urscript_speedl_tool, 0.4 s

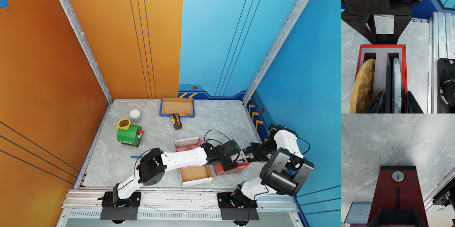R 430 770 309, -36 93 -5, 13 0 -99, 36. L 329 732 274, 71 70 10, 14 0 -99, 31. Camera 882, 0 77 64, 100 0 0

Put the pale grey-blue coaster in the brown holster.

speedl(in_tool([0.000, 0.000, 0.000, 0.00, 0.00, 0.00]), a=5) # right
rq_move(255) # right
speedl(in_tool([0.003, -0.002, 0.002, 0.01, 0.01, 0.00]), a=5) # left
rq_move(255) # left
